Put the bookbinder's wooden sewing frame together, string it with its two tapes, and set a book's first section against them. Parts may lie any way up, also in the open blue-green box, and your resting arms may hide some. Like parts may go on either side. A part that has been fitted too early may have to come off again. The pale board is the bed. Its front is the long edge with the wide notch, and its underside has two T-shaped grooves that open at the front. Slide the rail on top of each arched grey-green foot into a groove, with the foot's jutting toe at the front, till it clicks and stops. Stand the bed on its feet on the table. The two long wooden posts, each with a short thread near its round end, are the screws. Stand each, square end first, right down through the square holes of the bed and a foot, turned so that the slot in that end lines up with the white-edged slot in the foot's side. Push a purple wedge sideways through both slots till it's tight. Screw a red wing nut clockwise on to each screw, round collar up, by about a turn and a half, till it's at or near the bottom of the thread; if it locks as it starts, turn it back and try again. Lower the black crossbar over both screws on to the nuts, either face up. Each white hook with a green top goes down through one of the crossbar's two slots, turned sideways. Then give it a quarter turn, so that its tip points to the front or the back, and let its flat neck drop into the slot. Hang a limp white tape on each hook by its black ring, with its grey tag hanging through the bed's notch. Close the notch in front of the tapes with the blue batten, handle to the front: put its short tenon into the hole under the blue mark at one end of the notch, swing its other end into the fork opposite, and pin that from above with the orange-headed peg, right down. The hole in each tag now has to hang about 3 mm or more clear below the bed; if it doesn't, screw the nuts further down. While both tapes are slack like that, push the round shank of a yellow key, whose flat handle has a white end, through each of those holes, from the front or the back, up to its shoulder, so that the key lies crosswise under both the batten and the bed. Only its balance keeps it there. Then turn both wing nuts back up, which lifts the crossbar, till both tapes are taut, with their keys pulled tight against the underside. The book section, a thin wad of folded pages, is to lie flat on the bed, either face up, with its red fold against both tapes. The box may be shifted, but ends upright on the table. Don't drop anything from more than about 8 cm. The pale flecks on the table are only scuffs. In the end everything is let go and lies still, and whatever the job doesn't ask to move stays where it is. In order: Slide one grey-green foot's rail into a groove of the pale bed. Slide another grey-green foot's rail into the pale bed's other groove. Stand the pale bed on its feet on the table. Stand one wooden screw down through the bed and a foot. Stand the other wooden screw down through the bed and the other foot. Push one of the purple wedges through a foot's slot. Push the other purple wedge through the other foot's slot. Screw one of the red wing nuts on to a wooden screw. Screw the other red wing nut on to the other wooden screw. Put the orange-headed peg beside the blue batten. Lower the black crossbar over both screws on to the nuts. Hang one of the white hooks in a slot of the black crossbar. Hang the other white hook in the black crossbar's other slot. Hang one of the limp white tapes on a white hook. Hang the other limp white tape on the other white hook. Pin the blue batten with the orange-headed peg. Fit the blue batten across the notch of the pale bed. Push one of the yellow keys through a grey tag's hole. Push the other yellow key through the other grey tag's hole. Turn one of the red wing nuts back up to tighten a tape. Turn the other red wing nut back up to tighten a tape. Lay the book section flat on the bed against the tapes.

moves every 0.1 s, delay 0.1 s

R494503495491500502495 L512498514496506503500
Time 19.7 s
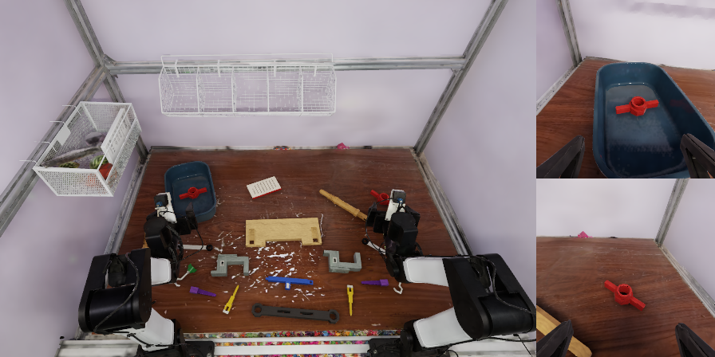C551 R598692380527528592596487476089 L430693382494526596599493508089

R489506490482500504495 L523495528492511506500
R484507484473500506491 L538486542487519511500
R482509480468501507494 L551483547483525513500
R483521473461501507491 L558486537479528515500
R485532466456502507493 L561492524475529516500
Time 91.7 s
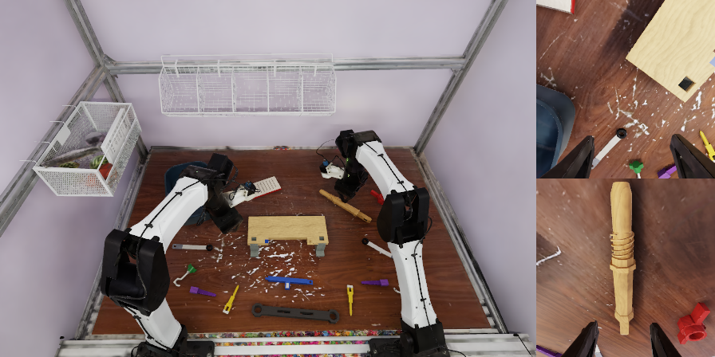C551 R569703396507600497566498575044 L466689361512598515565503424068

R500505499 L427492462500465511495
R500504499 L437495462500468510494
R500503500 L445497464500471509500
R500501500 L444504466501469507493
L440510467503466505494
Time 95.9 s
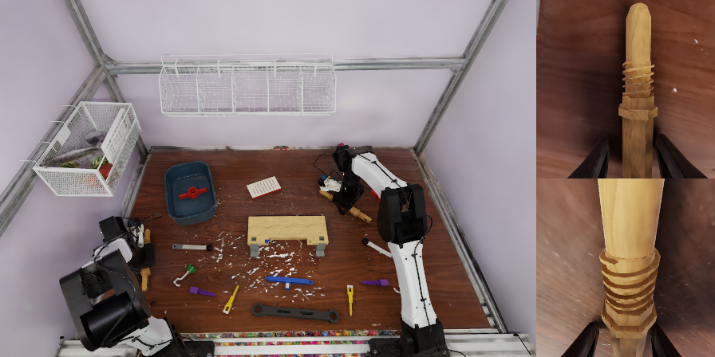C551 R570718394508599492566500575044 L405718348492594533598501520043

R501499507503500501500 L501501499
R501499507503500501500 L501501498
R501499506503500501466 L501501499499501499465
R501499506503500501466 L501501499499501499465
R500499502502500501483 L501501499499500499482
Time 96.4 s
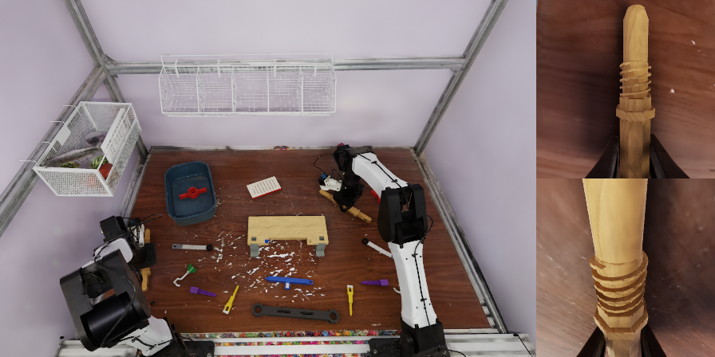C551 R571719395508600495566499575022 L406718348492594533598501520021

R499499500501499501489 L500501498499500500488
R499499500500499501489 L500501498499500500488
R499499500500500501489 L500501498499500500488
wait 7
L500501498
R500488500 L500486497
R501477500 L500472496500499500490
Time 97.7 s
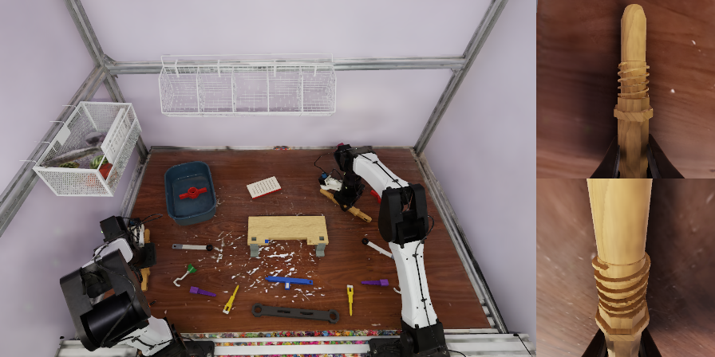C551 R571719395507600495566499575022 L406718348492594533598501520021

R501471500 L505463485
R501469497 L507455478502500501490
R502478493498499498490 L513461470
R502485490497499497490 L518472463500502499490
R502489491497499497490 L531485460497504498490
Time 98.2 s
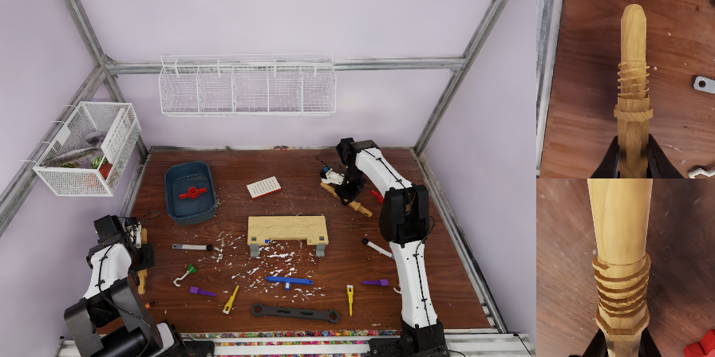C551 R570713397505600497566498575022 L409706340490593535598503521021

R501489492498500498490 L543493461495505497490
R501489494 L554496474495506497490
R501489494 L559498486495506497490
R501489496 L552500496495502497490
R501491498 L542501499495498498490
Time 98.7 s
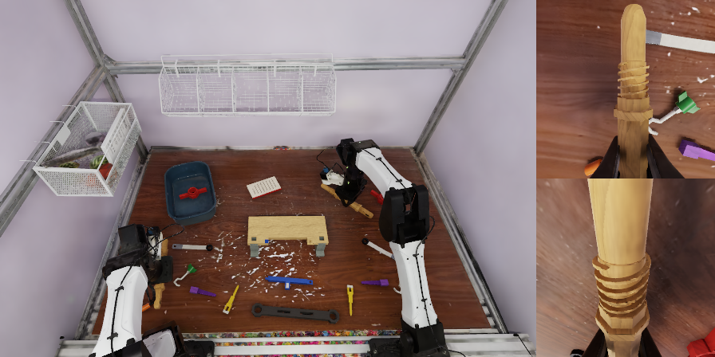C551 R571712396506600495566500575022 L431705332498595531600500506021

R502492499 L539500500498496500490
R502494500 L542500500499496501490
R501496500 L543498498502497501490
R501497501 L539499495503495501490
L539500499505495501490
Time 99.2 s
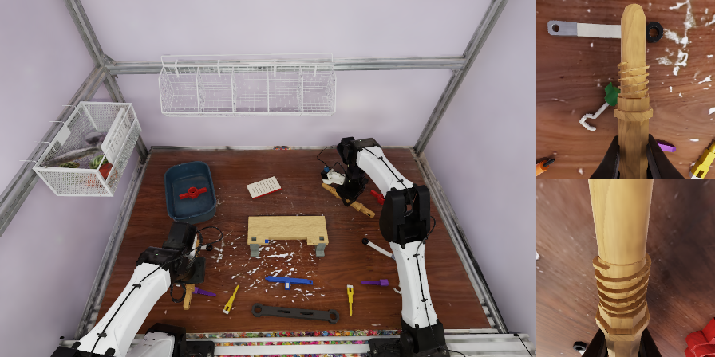C551 R571710395507600495566499575022 L451706330500596528600500498021

L543501504506495501490
R500502500 L537503520506495500490
R500502500 L530502535507494499490
R500502501 L517501550509493498490
R500502500 L512499558511496497490
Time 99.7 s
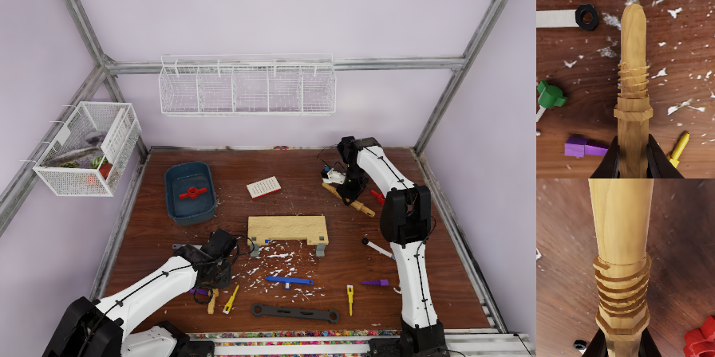C551 R571709395507600495566499575022 L465712332498597525600503497021

R499502500 L507501555511497496490
R499502500 L504501549510499497490
L505502538508501497490
L506503530508502498490
L506502523507502498490
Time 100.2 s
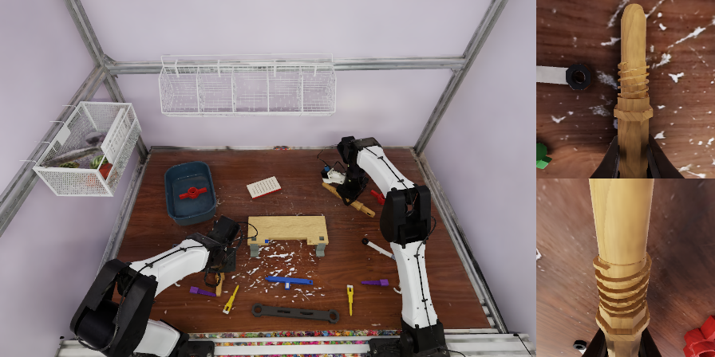C551 R571710395507600496566499575022 L466718345498596530600502501022

L505501518506502498490
L502501512504501499490
L500500507
L499500505
L498500504
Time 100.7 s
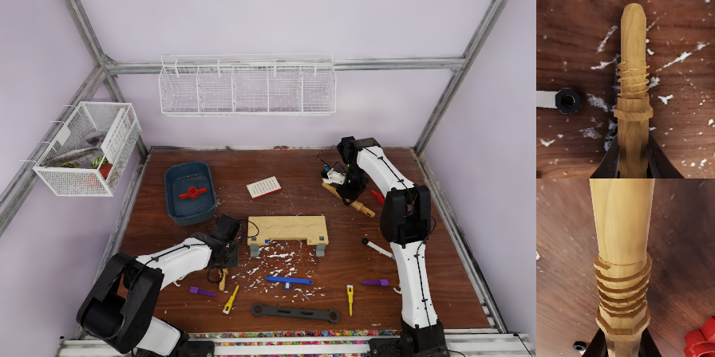C551 R571710395507600496566499575022 L468718348500594534600500500022

L498500503
L498500503
L498500503
L499500502
hold
